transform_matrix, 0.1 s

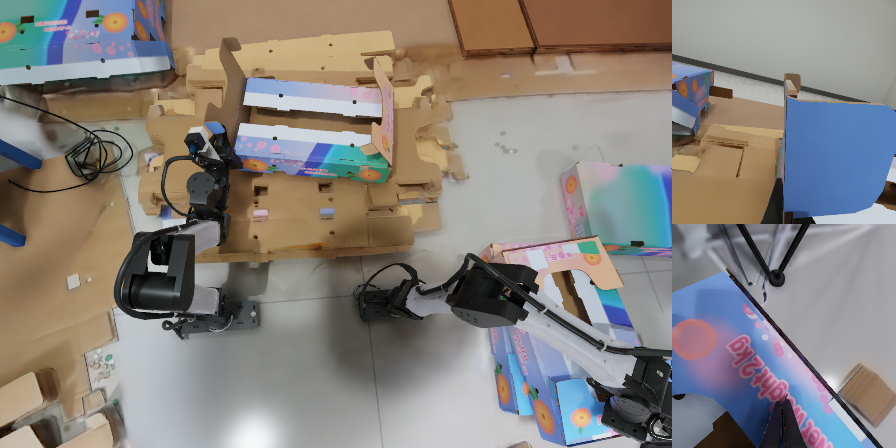R -280 -604 214, -32 -43 -84, -81 59 0, 0. L 406 178 244, 98 -11 15, -14 -96 25, 3. Camera -151 -29 1017, 36 -6 -93, -8 -100 3
right matrix: -0.493 -0.809 -0.319 -0.280 -0.684 0.587 -0.432 -0.604 0.537 0.005 -0.843 0.214; gripper: 0.000
left matrix: -0.112 -0.143 0.983 0.406 0.263 -0.958 -0.110 0.178 0.958 0.246 0.145 0.244; gripper: 0.003

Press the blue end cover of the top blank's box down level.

right matrix: -0.486 -0.811 -0.324 -0.273 -0.677 0.584 -0.447 -0.603 0.553 0.002 -0.833 0.218
left matrix: -0.114 -0.133 0.985 0.406 0.262 -0.960 -0.099 0.180 0.958 0.247 0.144 0.246; gripper: 0.000
